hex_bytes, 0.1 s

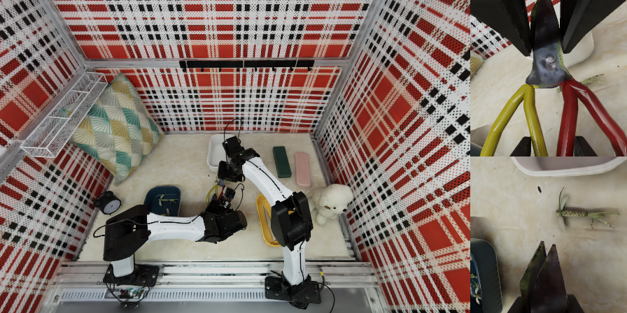R -55 744 459, -42 88 22, 90 43 0, 27. L -75 779 376, -11 36 93, 88 47 -8, 30. Camera 892, 0 79 61, 100 0 0

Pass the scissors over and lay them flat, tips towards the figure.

8008008008057FE8095EB8207F87F78098167EFFFF
